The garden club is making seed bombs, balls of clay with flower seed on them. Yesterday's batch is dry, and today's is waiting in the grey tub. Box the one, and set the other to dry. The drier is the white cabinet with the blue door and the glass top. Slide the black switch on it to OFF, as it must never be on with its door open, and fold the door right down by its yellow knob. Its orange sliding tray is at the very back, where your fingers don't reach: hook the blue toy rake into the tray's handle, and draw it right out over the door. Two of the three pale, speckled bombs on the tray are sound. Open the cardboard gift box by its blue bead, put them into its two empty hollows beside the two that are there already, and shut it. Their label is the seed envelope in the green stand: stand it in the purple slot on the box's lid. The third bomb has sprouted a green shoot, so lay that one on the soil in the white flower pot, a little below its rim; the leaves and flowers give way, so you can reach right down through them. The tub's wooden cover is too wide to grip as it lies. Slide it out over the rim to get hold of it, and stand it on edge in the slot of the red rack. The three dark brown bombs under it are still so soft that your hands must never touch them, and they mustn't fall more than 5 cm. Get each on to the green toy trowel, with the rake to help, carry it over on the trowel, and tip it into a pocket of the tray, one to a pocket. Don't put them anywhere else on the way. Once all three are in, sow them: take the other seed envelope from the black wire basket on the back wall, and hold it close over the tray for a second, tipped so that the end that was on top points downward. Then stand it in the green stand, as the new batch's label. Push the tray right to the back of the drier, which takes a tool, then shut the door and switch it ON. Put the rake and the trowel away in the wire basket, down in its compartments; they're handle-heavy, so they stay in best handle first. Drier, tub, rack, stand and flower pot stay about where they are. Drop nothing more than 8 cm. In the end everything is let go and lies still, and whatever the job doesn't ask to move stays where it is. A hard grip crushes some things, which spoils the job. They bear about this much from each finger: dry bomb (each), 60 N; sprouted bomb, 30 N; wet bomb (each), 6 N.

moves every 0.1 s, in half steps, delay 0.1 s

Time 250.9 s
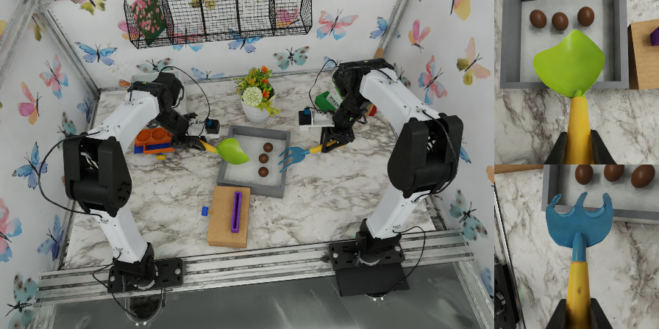C560 R551680368469593481505522597023 L465684374548587501483511402023

R495492465490496503490 L502508480486502497490
R495490465490496503490 L502510480486502497490
R495490465490496503490 L502508480486500497490
R495490465490498503490 L502510480486500497490
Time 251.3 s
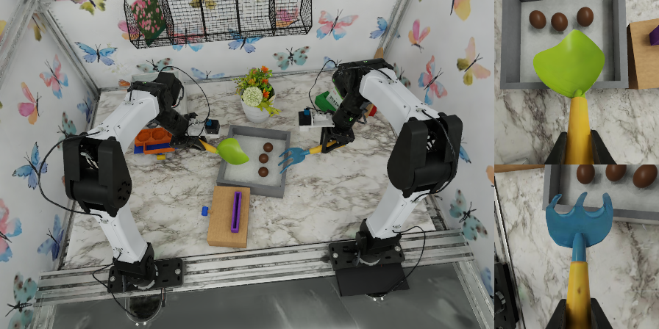C560 R552680368469593480504522597023 L465684374548588501482511402023

R495490465490498503490 L502510480486500497490
R495490465490498503490 L502510480486500497490
R495490465490498503490 L502510480486500497490
R495490467490498503490 L502510480486500497490
R495490467490498503490 L502510480486500497490
R495490469492498503490 L499510486490500499490
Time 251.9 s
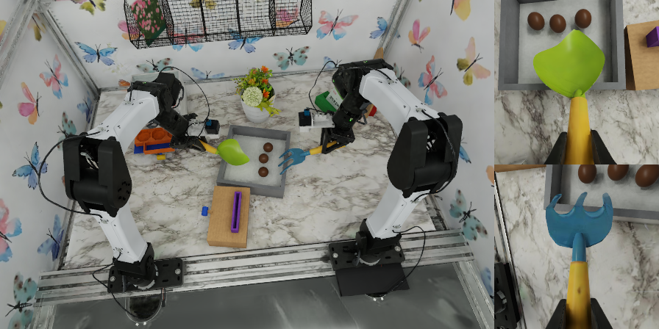C560 R552680367469593479504523597023 L465684373549587500482510402023

R494490473492498503490 L499508490492500499490
R494488475494498503490 L499506494
R492488475494498503490 L499506494
R492488477494498503490 L498506496
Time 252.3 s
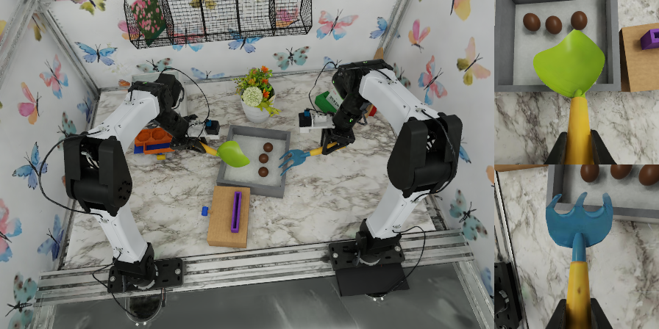C560 R552680367470593478504524597023 L465684372550587498482507402023

R494488477494498503490 L498508496
R494488477494498503490 L498508496
R494488477494498503490 L498506496
R494488477494498503490 L498506496
R494488477494498503490 L498506496
R494488477496498504490 L498508496
R494488481 L498508496
R495490486 L498506496
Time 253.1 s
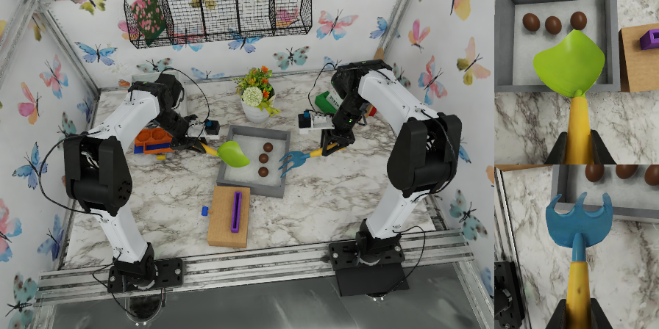C560 R551680365470592476503526597023 L465684372550587497482507402023

R495490489 L498506496
R495490489 L498506498
R495490489 L498506498
R495490489 L498506498
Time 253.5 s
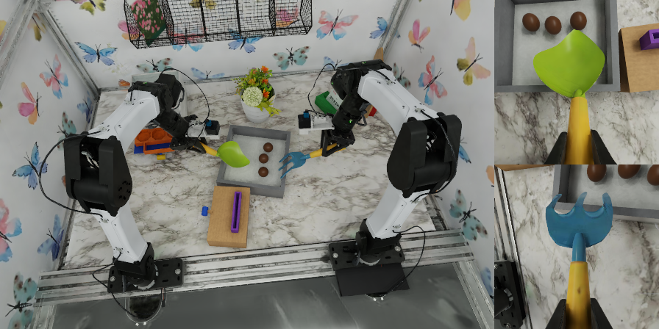C560 R551680365470592476503526596023 L465684372550587497482507402023

R495490489 L498506498
R495490489 L498504498
R495490489 L498504498
R497490492 L498504498
R496492496 L498504498
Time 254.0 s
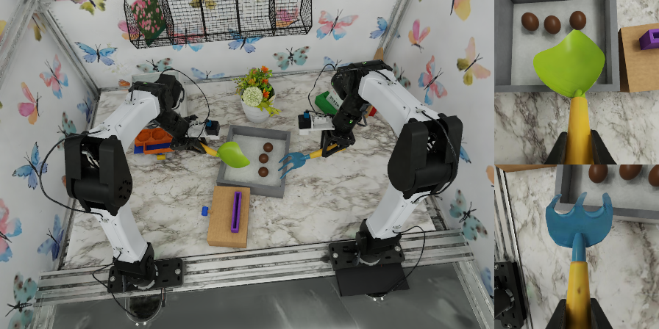C560 R551679364469592476503526596023 L465684372550587497482506402023

R498496498 L498504498
L498504498
L498504498
L498504498
L498502498
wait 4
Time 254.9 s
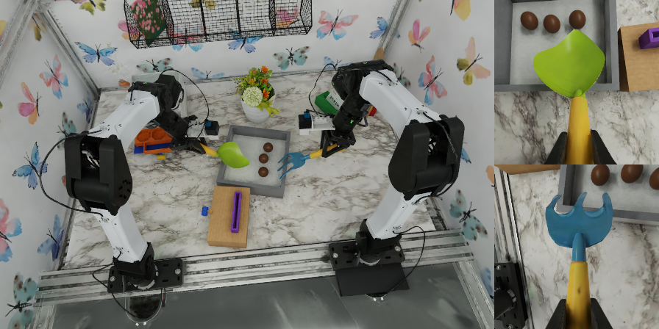C560 R551679364469592476503527596023 L465685372550587496482506402023

R493520513508500501490 L512514505505496509490
R488538523514498501490 L521526510508490517490
R488540525516498501490 L519526512508490517490
R488538523514498501490 L523524508510492519490
R490534521512500501490 L519518508512492517490
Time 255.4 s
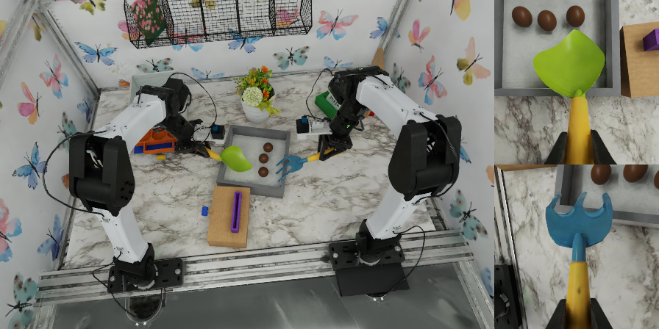C560 R550683364469592477501525597023 L468688371546589496483505402023

R491530515510500501490 L516520505511494515490
R493528513508500501490 L512516503511494511490
R493524513508502501490 L509510507511496509490
R493522513506502501490 L507510507509496507490
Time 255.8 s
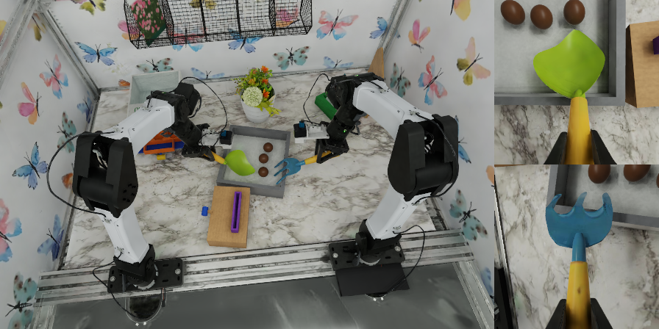C560 R549687364469592478500523597023 L471692370541591497483504402023

R495516512 L505502509510496505490
R495516510 L503504506510498505490
R495518506502502498490 L502506502507498507490
R496520504500502498490 L502508500505498507490
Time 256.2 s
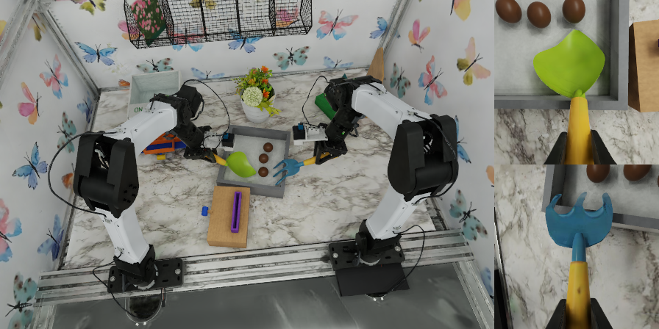C560 R548690364469592478499522597023 L472694370540591498483505402023

R495518506 L504506500505498507490
R497516506 L502504502506498505490
R499514508 L500502504506498505490
R499510508 L499500506508498505490
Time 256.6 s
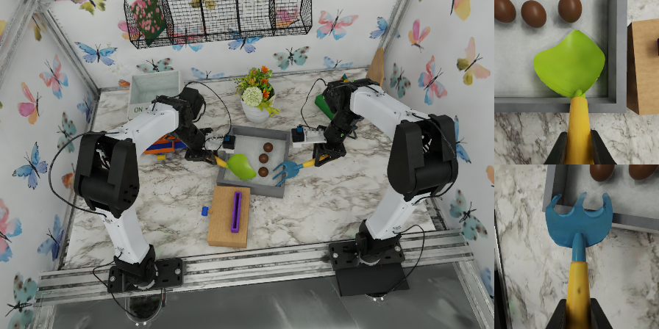C560 R548691363469592478498523597023 L472695369540592497482504402023

R499508510 L499500506508498505490
R499508508 L499500506508498505490
R499508508 L499500506506498505490
R499508508 L499500506506498505490
R499508508 L499500506506498505490
R499508508 L499500506506498505490
R499508508 L499500506506498505490
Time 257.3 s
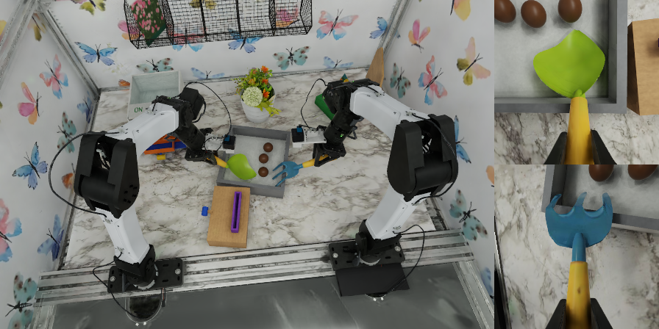C560 R548691364469593478499522597023 L472695369540592497482505402023

R499508506 L499500506506498505490
R500506504 L498500504506498505490
R500506502 L496500504504498504490
R502506500 L494500501504498504490
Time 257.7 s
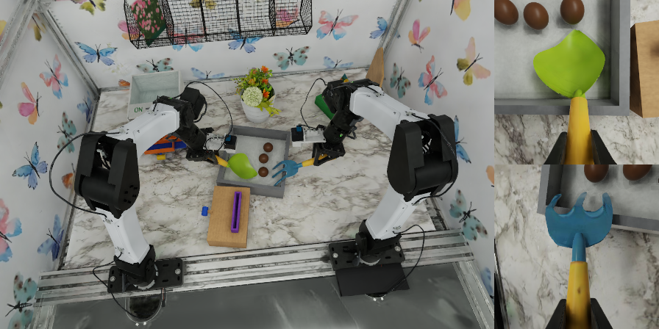C560 R547691364468593480500521598023 L473695369540592498482506402023

R502506500 L492500501504498504490
R502506500 L492500501504498504490
R502506500 L494500501504498504490
R502506500 L494500501504498504490
R502506500 L494500501504498504490
R502504500 L492498501504498504490
R502504500 L492498501504498504490
R502504500 L492498501504498504490
R502504500 L492498501504498504490
R502504500 L492498501504498504490
R502504500 L492498501502498504490
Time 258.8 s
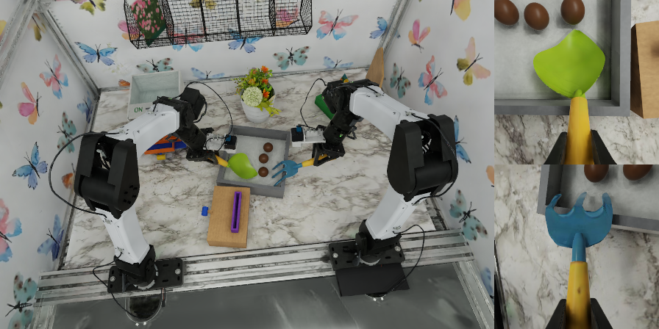C560 R547692364468593480500521598023 L473696369540592499483506402023

R502504500 L494498501501498506490
R502504500 L494498501
L494498501
L494498501
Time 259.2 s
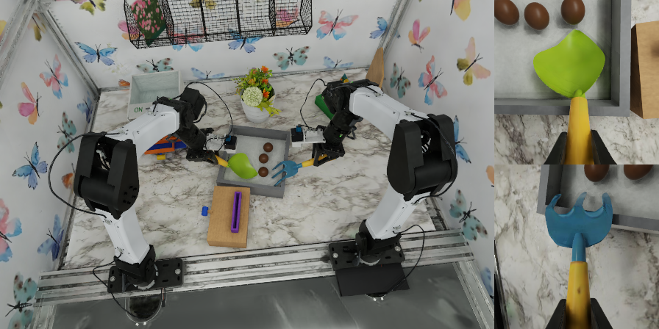C560 R547692364469593479500522598023 L473696369540592499483506402023

L496498502
L494498501
R492500501498502500490 L502498502502498500490
R480498502 L508500503500498498490
R472496501 L512502501
R467492505 L514504499500500496490
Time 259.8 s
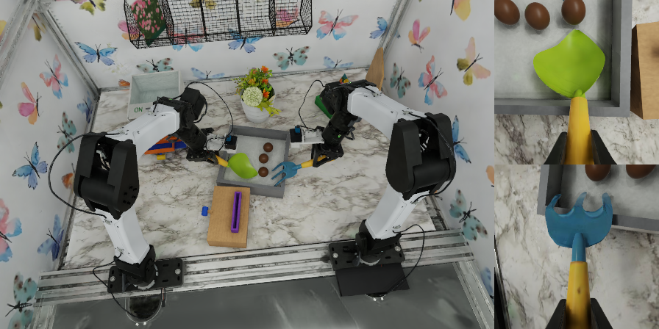C560 R546693364469593478500524597023 L473695369540592499484506402023

R467490507 L510506499
R467490511 L506506499
R467488511 L504504498
R467488511 L502504496
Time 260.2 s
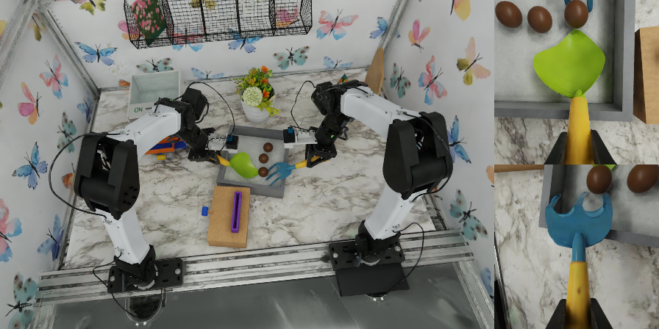C560 R542693364470593478500524597023 L474696370541591500484507402023

R467486511 L502504496
R465484511 L502504496
R467484509 L502504496
R469482509 L502502496
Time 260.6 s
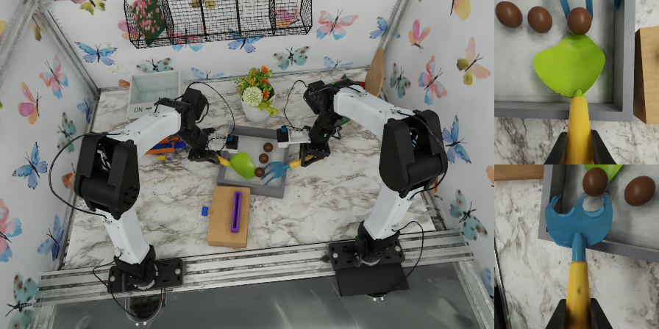C560 R538692364470593477501524597023 L474696370541591500484507402023

R473482508 L502502496
R473480510 L502502496
R475480510 L502502496
R473480510 L502502496
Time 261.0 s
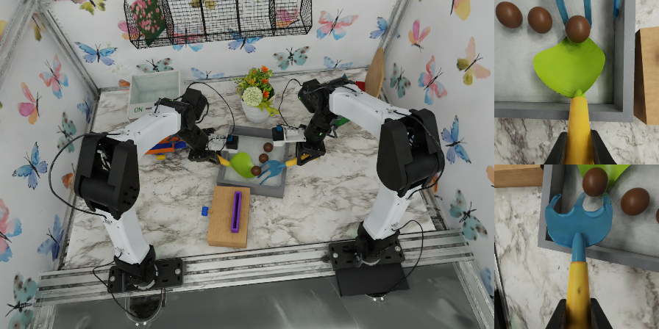C560 R535691365471593478501523597023 L474696370541591500484508402023

R475482506502498504490
R480484502
R484486499499498506490
R486486497499498506490
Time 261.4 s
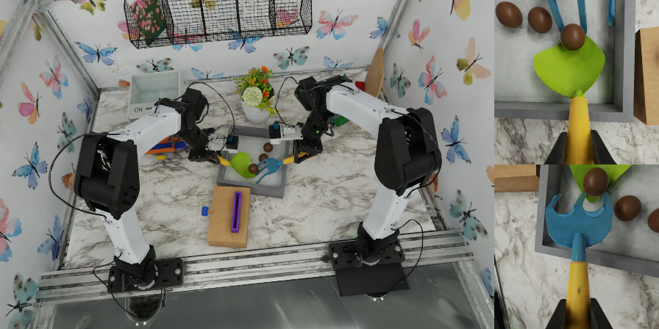C560 R533691366471594480502522598023 L474696370541591500484507402023

R486486497499498506490
R486486499499498506490
R486486499499498506490
R486486497499496506490
R486486499499496506490
R486486499499496506490
R486486499499496506490
R486486499499496506490
R486486499499496506490
R488488497499498506490
R488490497499498508490
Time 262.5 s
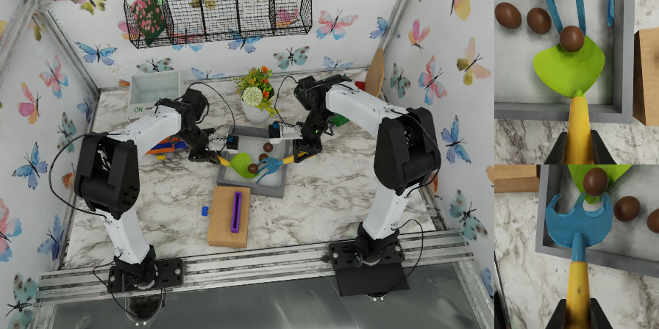C560 R533690366472594479502522597023 L475696370541591500484507402023

R488490497499498508490
R488490497499498506490
R488490497499498506490
R488490497499498508490
R488490497499498508490
R488490497499498506490
R488490497499498508490
R488490497499498508490
R488490497499498506490
R488490497499498506490
R488490497499498508490
R488484497499498508490 L500498502499502494490
R490480497499498506490 L500496500497504486490
R490474497499498506490 L500496502496504482490
R490470499501498506490 L498496504494504477490
R492470501501498506490 L497494508496502478490
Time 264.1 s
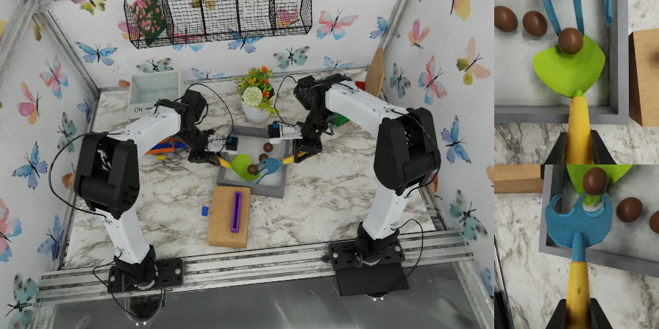C560 R533689366472593478502523597023 L475696369544590498482506402023

R494470499501498506490 L497492508496502478490
R496468500501498506490 L499490506496504476490
R496468500501498506490 L499490506496504476490
R498468500501498506490 L495492510498502478490
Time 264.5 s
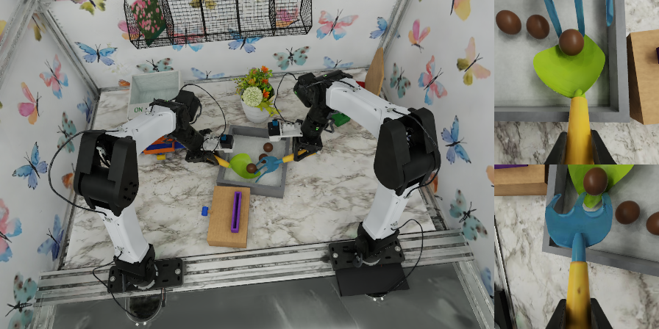C560 R532687366471593478502523597023 L474697369551586495482505402023

R498468500501498506490 L493494511498498480490
R511454491500496504490 L496482504496500480490
R524438482498494504490 L498472498494502479490
R540434482499492508490 L502460498494502479490
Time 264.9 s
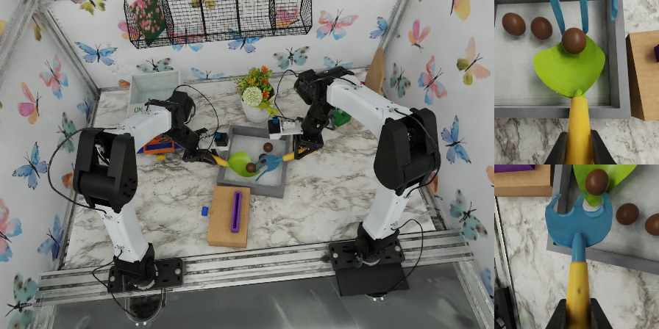C560 R533683365471593477500524597023 L472697370556583494483504401023

R552438485503492512490 L502452504494500479490
R566450486505494514490 L493442513498492480490
R570462484506492517490 L484436517500484480490
R572474483505498514490 L463438509501468484490
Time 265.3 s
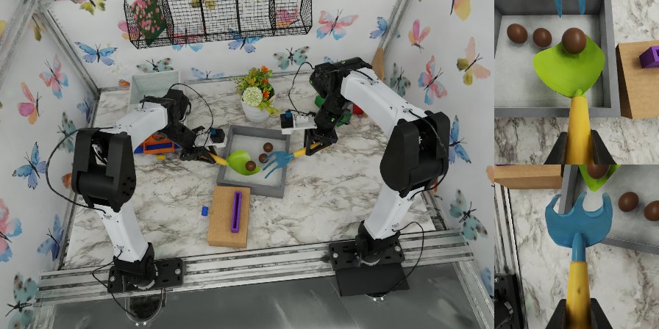C560 R541677365469592477499524597023 L471693369561579491484501401023

R574484481501502512490 L449434503503458488490
R548486482501500510490 L440432492505450490490
R522486484501498508490 L442436495507446493490
R503486484501496506490 L444446493505446494490
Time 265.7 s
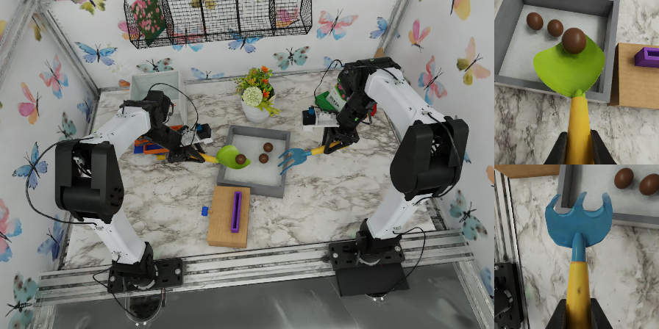C560 R552676365465591478501524597023 L463688366563578501504499400023

R498486484501496506490 L446452495504446498490
R498486484501496506490 L446456497504444500490
R497486486 L446458497504444502490
R497486486 L446460499506444503490
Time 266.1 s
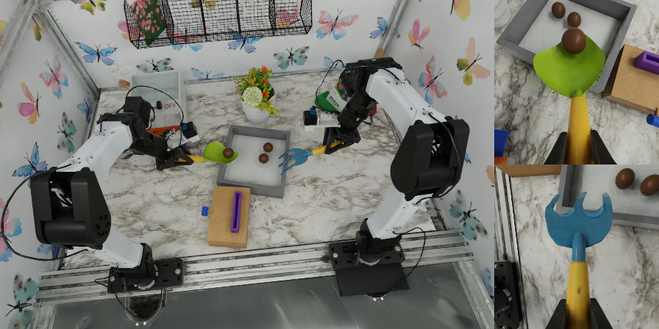C560 R552676365464591478500523597023 L455683362560578516529497404023

R497486486 L444462501506444503490
R499486486 L444466501506442503490
R499486486 L444466501506442505490
R499488486 L443468503508442505490
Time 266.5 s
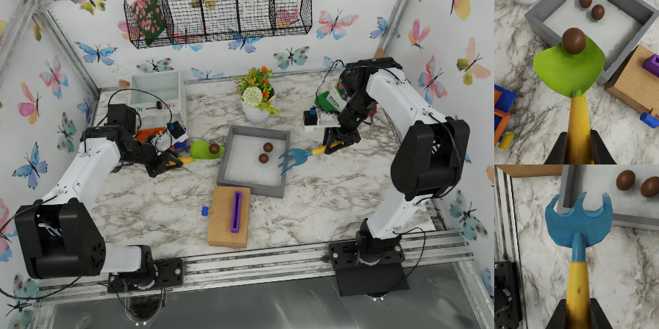C560 R552676365464591478499523597023 L448680358553580529553496415023

R499492488 L443468505510442505490
R499492490 L441472507510442505490
R499492492 L441474509510442505490
R501492492 L439474510509442507490
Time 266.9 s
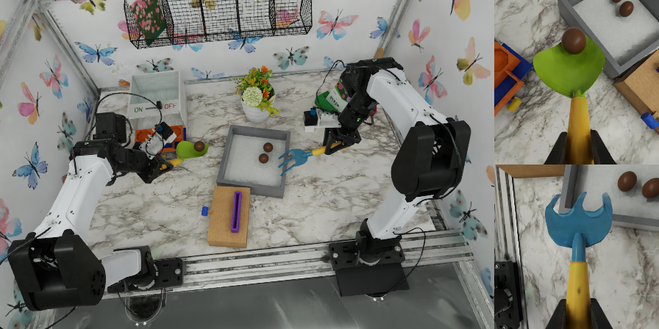C560 R552676364463590478499523597023 L441678355541582540573497431023

R501492492 L437476512511442507490
R499492492 L434478514513442507490
R499492492 L432480514513440507490
R501492492 L430480518513440507490
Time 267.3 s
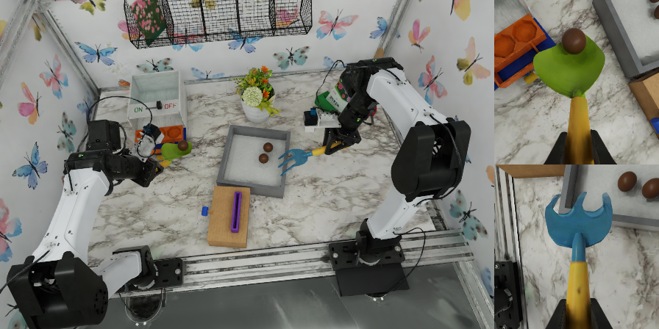C560 R552676364463590478499523597023 L434679353527584547588498452023

R501492492 L428478521515440507490
R501492492 L427478525515438509490
R499492492 L429478526517442510490
R499492492 L443474529517454508490
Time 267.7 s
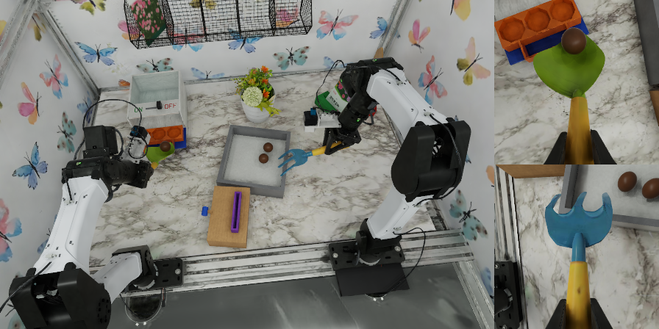C560 R552676364463590478499523597023 L427680352512586550597501476023

R501492492 L447472529519458508490
R501494494 L451470532519462508490
R501494494 L453470532519464508490
R501494494 L455472530519466508490
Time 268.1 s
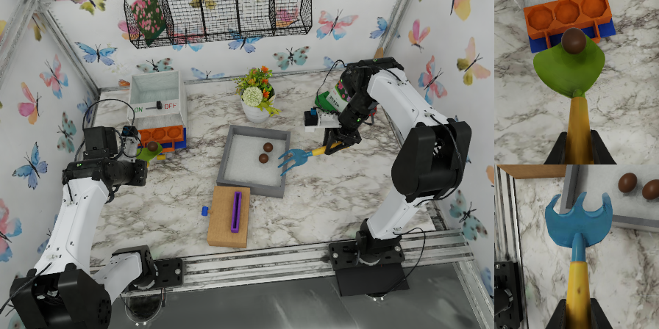C560 R552675364463590478498523597023 L422681352501586551600503492023

R501494494 L463472529517474508490
R501494494 L465476531515476507490
R501494494 L467478533515478507490
R500496496 L467478535515478507490
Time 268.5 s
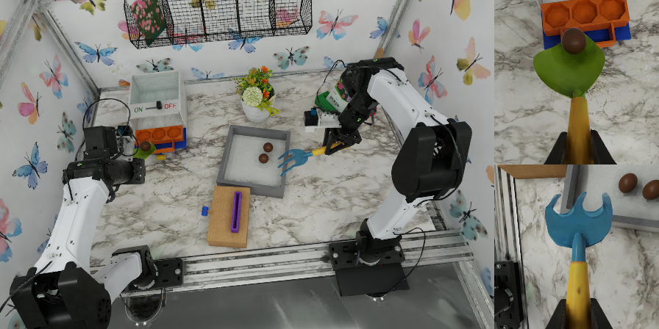C560 R552675364463590478498523597023 L419681353495586551600504502023

L469474533516480505490
L473472532518484506490
L477468530518488506490
L479466530519492508490
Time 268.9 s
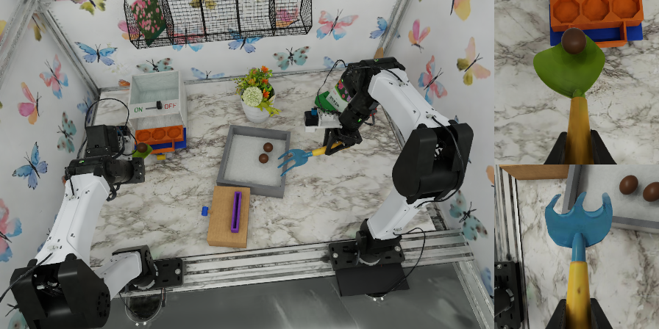C560 R552674363463590478498523597023 L417683353492587549600504508023

L481466528519492508490
L481466528519492508490
L481466528518492506490
L481466528518492506490
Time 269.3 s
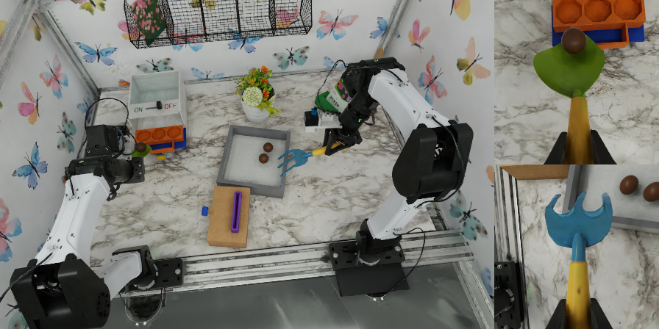C560 R552674363462590478498523597023 L417683353492587549600505509023

L481466528518494506490
L483466529518494506490
L483466529520494506490
L483466529520494506490
L483466529518494506490
L483466529518494506490
L483466527518494506490
L483466529518494506490
L483466527518494506490
L483466527518494506490
L483466527518494506490
L483466527518494506490
L483466529518494506490
L483468527518494506490
L486470521516496505490
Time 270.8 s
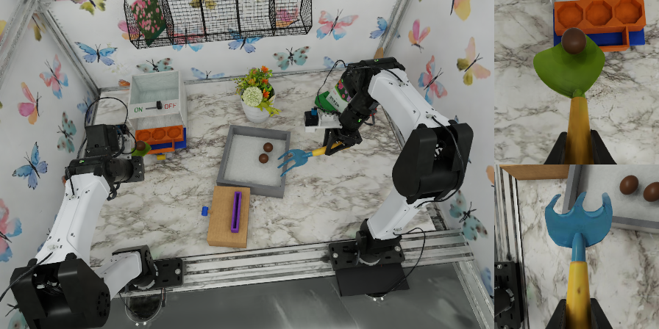C560 R552674363462590478498523597023 L416682354491586551599505509023

L488474517514496505490
L489474515512496503490
L489476513510496503490
L491476513510496503490
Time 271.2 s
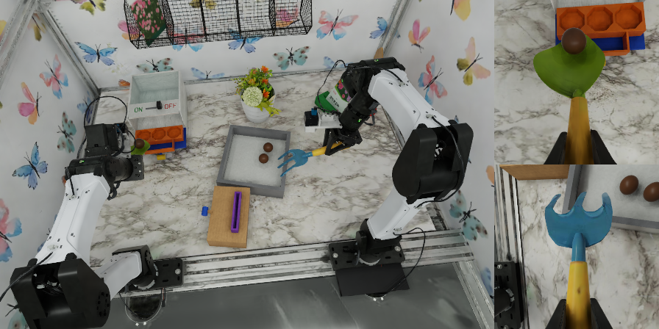C560 R552674363462590478498523597023 L416682355490585552599506510023

L491476513510496503490
L491476513510496503490
L491476513510496503490
L491476513510496503490
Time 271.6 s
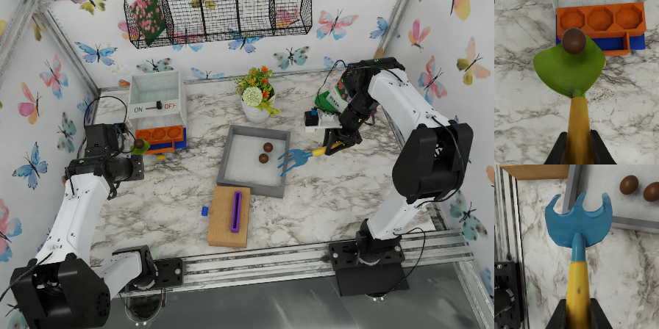C560 R552674363462590478498523597023 L416682355490585552599506510023

L491478513510498503490
L493482509508498503490
L495488506506498503490
L498492504
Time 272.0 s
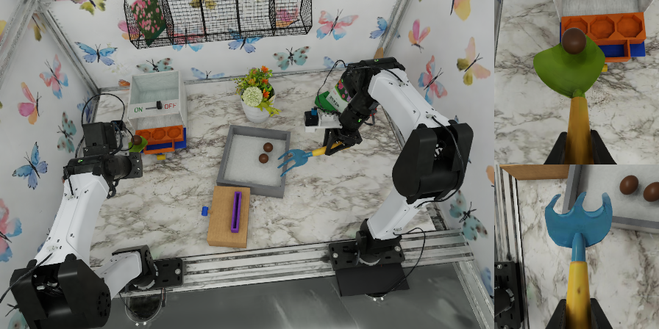C560 R552674363462590478498523597023 L415680356488583554599506511023

L500492504
L500494502
L500494502
L502494502
L502494502
L502494502
L500500502494500499490
L500508502484500499490
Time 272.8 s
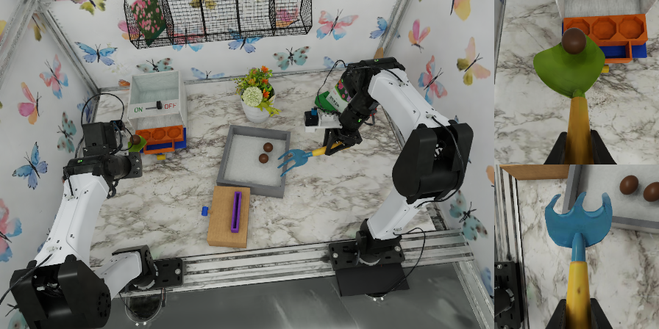C560 R552674363462590478498523597023 L415679357487583554599507512023

L501512506478498500490
L502520504472498499490
L502524500470498499490
L504524498470500499490
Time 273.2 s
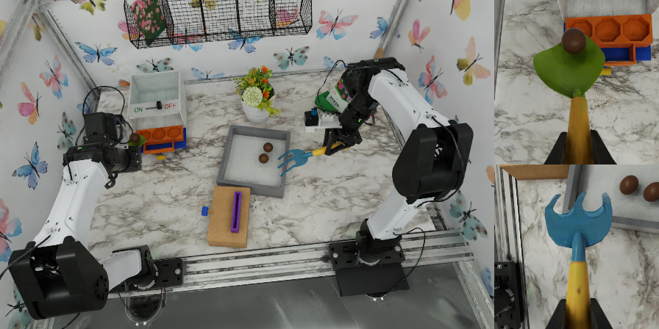C560 R552674363462590478498523597023 L414679360487587548599508513023

L505520492476500498490
L507518493480500498490
L507516495484500499490
L506514501484502499490
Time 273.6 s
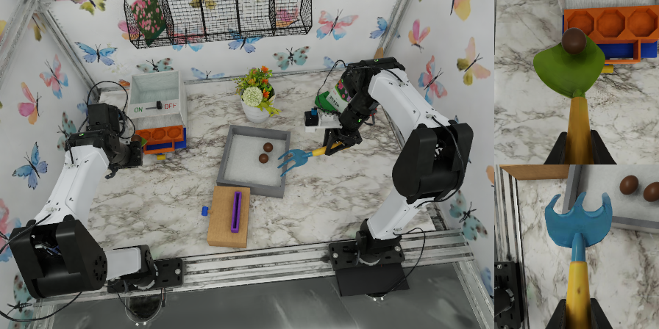C560 R552674363462590478498523597023 L414680362487590541599508513023

L506514503484502499490
L504514496486502501490
L505514490488502501490
L505514484488502499490
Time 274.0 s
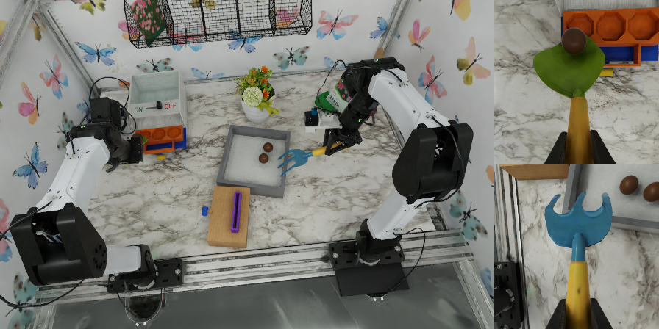C560 R552674363462590478498523597023 L414680364487591539599508513023

L505514484490502499490
L505512486490502499490
L505512486490502499490
L505512486490502499490
L505512486490502499490
L505512488490502499490
L505512488490502499490
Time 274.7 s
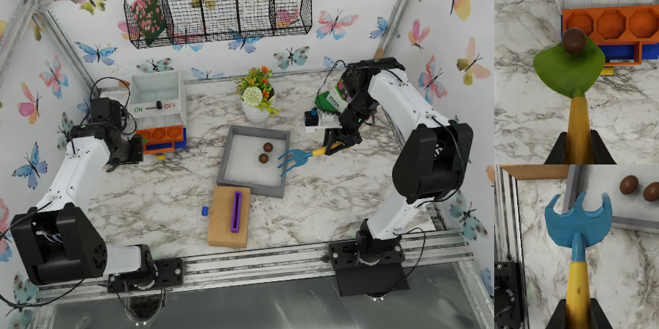C560 R552674363462590478498523597023 L414681364487592538599509513023

L505510488492502499490
L505510490494502499490
L505508490494502499490
L505508490494502499490
L505508490494502499490
L505508490494502499490
L505508490494502499490
L505508492
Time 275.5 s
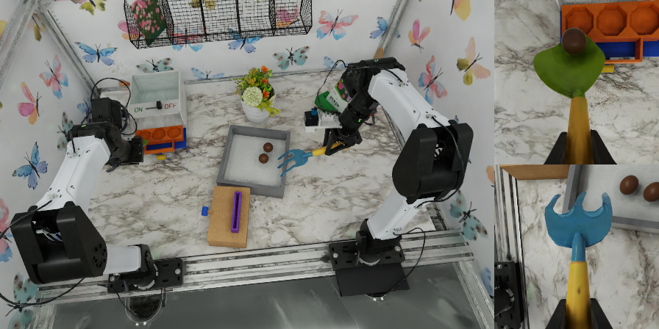C560 R552674363462590478498523597023 L414681363487592536599509513023

L503506494
L500506496
L500506498
L500506498
